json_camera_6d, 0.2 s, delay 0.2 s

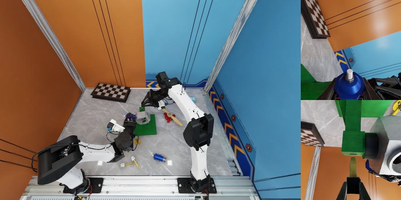R -41 24 717, -77 44 47, 8 79 -61, 20. L -128 99 710, -7 -77 63, 34 -62 -71, 39. Camera 796, -1 -64 -77
{"right": {"position": [-0.041, 0.024, 0.717], "rotation": [0.637, 0.436, 0.636, 0.075, 0.786, -0.614], "gripper": 0.020}, "left": {"position": [-0.128, 0.099, 0.710], "rotation": [-0.939, -0.163, -0.304, 0.337, -0.615, -0.712], "gripper": 0.039}}

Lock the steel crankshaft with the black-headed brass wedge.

{"right": {"position": [-0.040, 0.026, 0.721], "rotation": [0.637, 0.445, 0.629, 0.068, 0.780, -0.621], "gripper": 0.000}, "left": {"position": [-0.128, 0.099, 0.710], "rotation": [-0.939, -0.163, -0.304, 0.338, -0.615, -0.712], "gripper": 0.029}}
